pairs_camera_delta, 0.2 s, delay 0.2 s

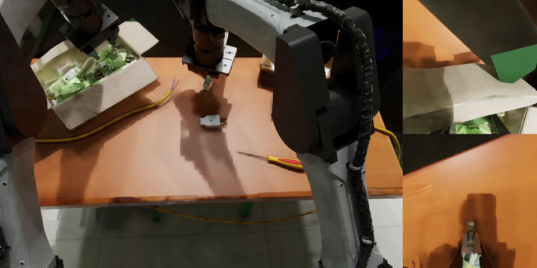R 20 -135 660, 4 31 95, 95 29 -14, 16. L -221 -192 637, -1 28 96, 69 -69 20, 44. Camera 564, 1 -46 -89

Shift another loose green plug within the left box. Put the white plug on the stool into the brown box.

R: position x=+13 y=-30 z=-61 rotation rx=+0.6 ry=-0.5 rz=+0.3 grip=-16 | L: position x=-10 y=-21 z=-54 rotation rx=+1.2 ry=+0.1 rz=+0.2 grip=-44
